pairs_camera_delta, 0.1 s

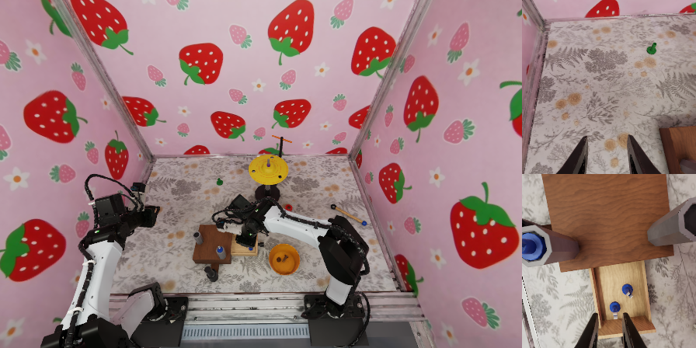R -73 249 821, -35 57 75, 18 -74 65, 24. L -402 130 796, 7 -15 99, 100 6 -6, 37. Camera 898, -1 -64 -77

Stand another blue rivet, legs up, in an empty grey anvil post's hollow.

R: position x=+0 y=-8 z=+15 rotation rx=+3.0 ry=-3.7 rz=+5.6 grip=+1 | L: position x=+0 y=+0 z=+0 grip=+1
